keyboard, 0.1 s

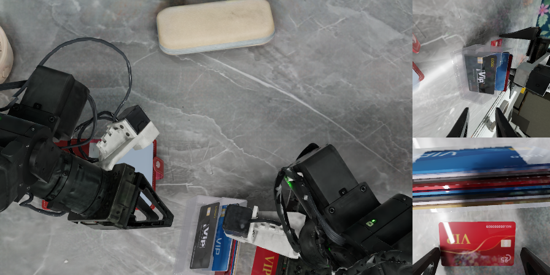R 107 736 114, -30 95 8, 24 -1 97, 95. L -62 668 141, 74 64 -20, 62 -77 -15, 32. Camera 752, 0 94 35, 100 0 0

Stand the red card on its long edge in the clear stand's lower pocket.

R> r1
